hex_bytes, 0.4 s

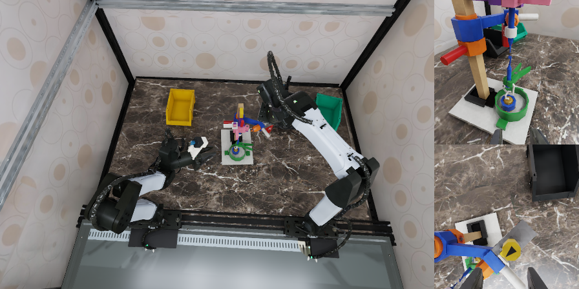R 191 720 495, 3 86 51, 97 10 -22, 39. L -25 835 410, 89 23 39, 41 0 -91, 26. Camera 978, 0 89 47, 100 0 0

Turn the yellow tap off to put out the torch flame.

7F77EE7F880780680893C800800800800800800B7D
